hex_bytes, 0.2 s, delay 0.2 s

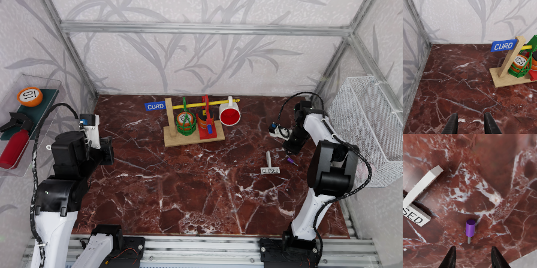R 379 866 517, 4 100 6, 63 -8 78, 38. L -289 611 398, 1 49 87, 100 0 -1, 28. Camera 945, 1 82 57, 100 -1 0

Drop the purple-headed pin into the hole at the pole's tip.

7C880E81982A7A28189A7800800800800800800B41
